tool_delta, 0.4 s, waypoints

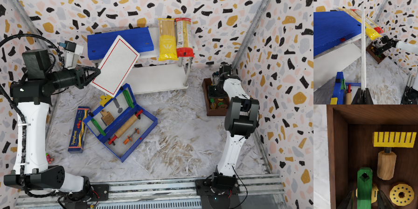R 328 901 626, -7 95 32, 100 6 2, 35. L -218 510 461, 75 33 58, 66 -39 -64, 5. Camera 949, 0 85 53, 100 0 0

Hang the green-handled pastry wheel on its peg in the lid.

R497500504500500501501 L500500500500500500495
